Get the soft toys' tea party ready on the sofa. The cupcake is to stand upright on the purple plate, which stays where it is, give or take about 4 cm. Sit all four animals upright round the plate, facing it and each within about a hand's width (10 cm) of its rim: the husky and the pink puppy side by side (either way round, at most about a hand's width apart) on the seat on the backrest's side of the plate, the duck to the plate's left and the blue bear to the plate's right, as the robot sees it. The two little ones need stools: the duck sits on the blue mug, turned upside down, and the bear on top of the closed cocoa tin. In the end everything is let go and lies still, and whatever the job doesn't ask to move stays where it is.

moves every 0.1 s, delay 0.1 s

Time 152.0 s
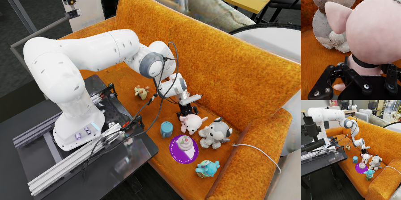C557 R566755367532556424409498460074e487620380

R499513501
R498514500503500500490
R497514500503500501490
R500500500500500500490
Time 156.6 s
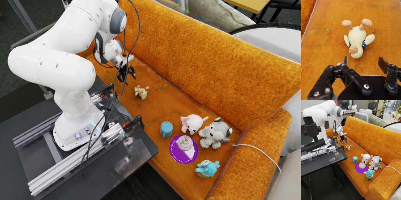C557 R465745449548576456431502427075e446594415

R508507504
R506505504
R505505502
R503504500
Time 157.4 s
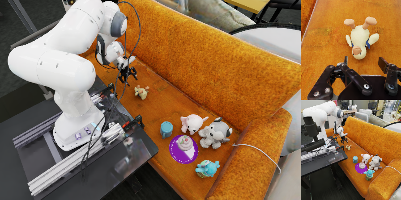C557 R467747450549576457431503428075e446597415

hold
R500499498
R500499498
R500499498
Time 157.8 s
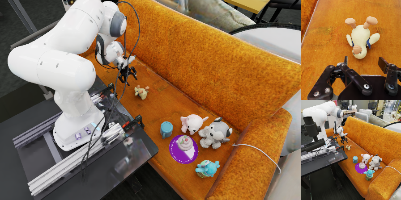C557 R467747450550575457432503427075e446597415

R499499498
R499499498
R499499499
hold
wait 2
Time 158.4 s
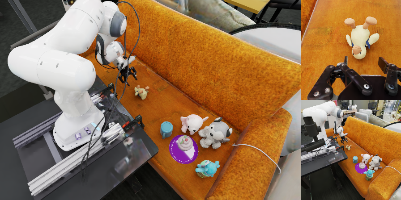C557 R467747450549576457432503427075e446597415

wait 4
R505507496
R511515492
R516524487
R519532484
R518535484
R518535487
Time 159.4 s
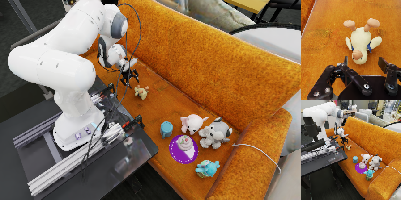C557 R471751446549575456431502428075e447600414

R514530492
R512525496
R508519500
R506515502
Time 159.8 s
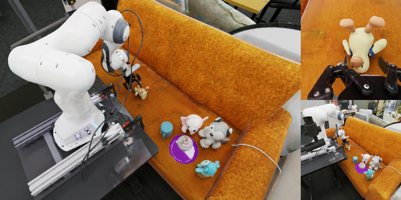C557 R475758442548575455430501428075e448605413

R505511503502498499483e497510499
R504509503502498499483e497508499
R503508503501498499486
R501507502
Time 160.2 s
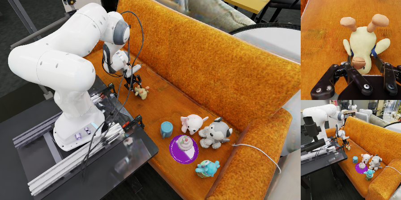C557 R476759442548576456430502428060e448606413

R500507502
R500506501
R501505501
R501503501
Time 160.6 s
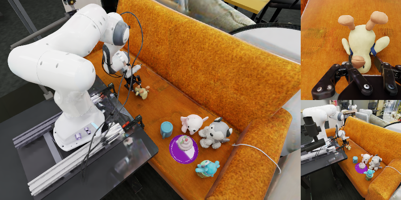C557 R476760442549576456431502428058e448607413

R502501501
R502500501
hold
R501499500501500500460
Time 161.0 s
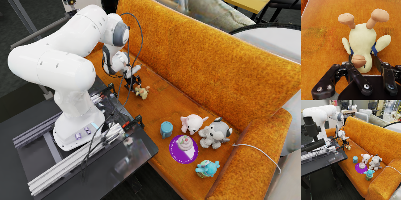C557 R476761442549575456431502427058e447608412

R500499500500500500460
R500499499500500500460
R499499499500501500460
R499499499500501500460
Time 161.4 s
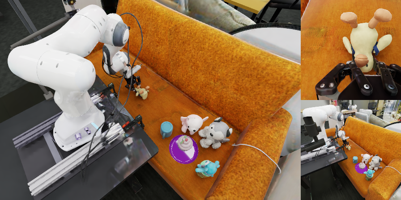C557 R476761443549575457432503427041e447608412

R499499499500501500460
R499499499500501500460
R499499499500501500460
hold
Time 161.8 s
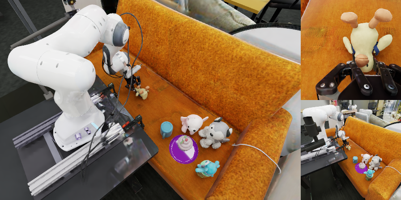C557 R476761443549576457432503427040e448607413

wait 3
R499494499
R499488499
R499475499
R499462498
R499465497
R498472496
R498482494
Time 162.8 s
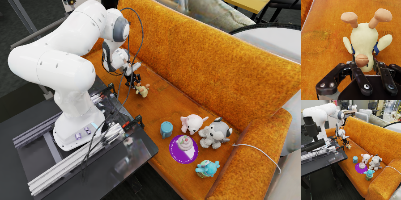C557 R477754444549576457431503427040e449602413

R497490493
R498495494
R499498497
hold
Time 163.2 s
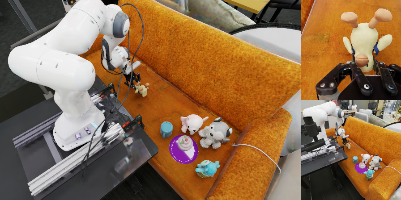C557 R476752442549575456431503428040e449598414

hold
R501501502
R501501502
R501501502
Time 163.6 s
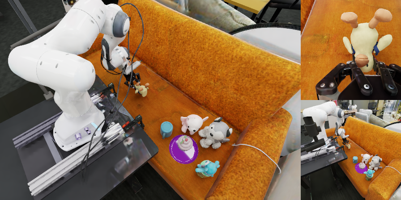C557 R476751442549575456431503428040e449597414

R501501502
R500501502
R500501502
R500501502
R501501502
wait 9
R501494497498502503490
R501487496496503507490
R505476486492508515490
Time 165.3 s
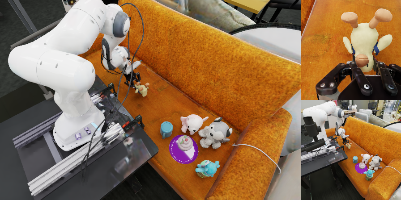C557 R476751442548576456431503428040e451597413

R509465477489511523490
R515457466489514529490
R517454457490515533490
R517454449494514535490
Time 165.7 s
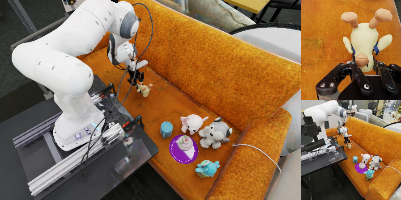C557 R481745438528580447425484436040e462592408

R514455446498514536490
R511457444503513536490
R509458445506512535490
R509460446511512533490
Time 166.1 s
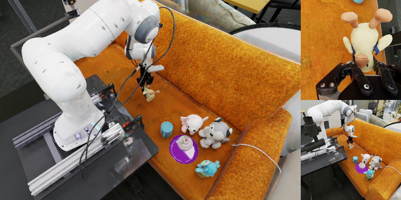C557 R490736423492583444425458448040e483583393

R510461448515512532490
R510463449520512529490
R512465451524512526490
R512467452527512523490
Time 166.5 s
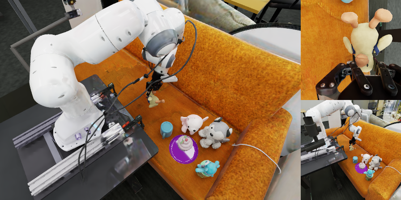C557 R498727407460582459433443451040e498576369

R512468453530513520490
R513469455532513516490
R513471457533513512490e499481403
R514473459535513507490e490484405
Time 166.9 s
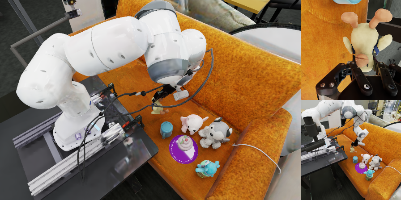C557 R506720391441580489437446445040e504573339

R515474461535513504490
R515477462536513499490
R516479464536514495490
R515485469535514491490
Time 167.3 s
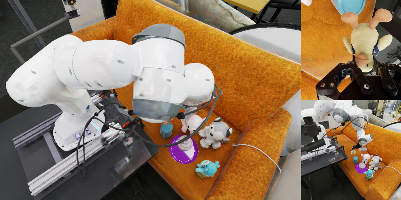C557 R515714374440575529428466439040e498572306

R515490473535515488490
R512500482533515485490
R511508489532516482490
R505515501523511486490
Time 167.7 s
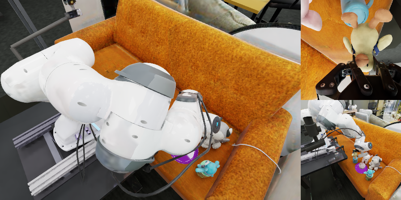C557 R520714361457569559417495445040e486577284

R501519510515507491490
R499513516509503496490
R500507516504500498490
R501503511502498498490
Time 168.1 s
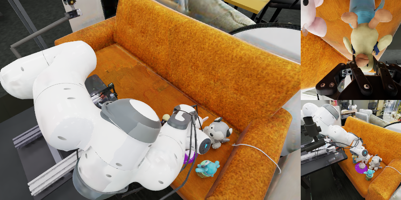C557 R520718362466563570413507452040e479585275

R501501507
R500500505
R499500505
R499500504
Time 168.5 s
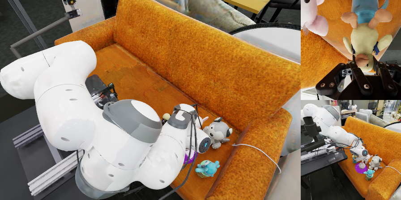C557 R521718363466563570413508451040e480586275

R499501502
R498501500
R498501497
R498501496
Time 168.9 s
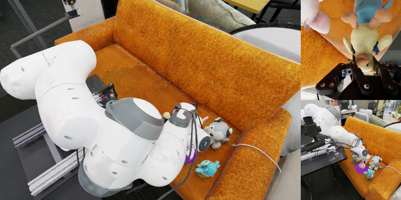C557 R521718365466563570414509450040e481586276

R498500496
R499499497
R499499499
hold
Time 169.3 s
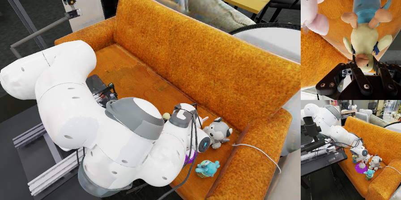C557 R521719364466563570414509450040e481586276

R498499501
R498499501
R498499501
R498499500
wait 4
